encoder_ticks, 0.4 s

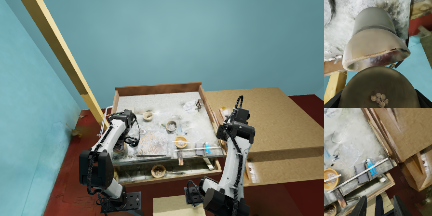R joints -30 63 78 -75 0 0, 208 -350 266, 43 -25 -87, -50 -87 0, 36. L joints -11 92 77 -76 -29 95, 286 258 159, 7 48 -87, -96 26 6, 84. Camera -128 5 878, 68 -5 -73, -8 -100 -1
1704,2760,2932,1190,2047,2045,36,1922,3092,2921,1180,1713,3125,84

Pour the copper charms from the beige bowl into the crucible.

1704,2760,2932,1190,2047,2045,36,1813,3038,2806,1274,1481,3072,67
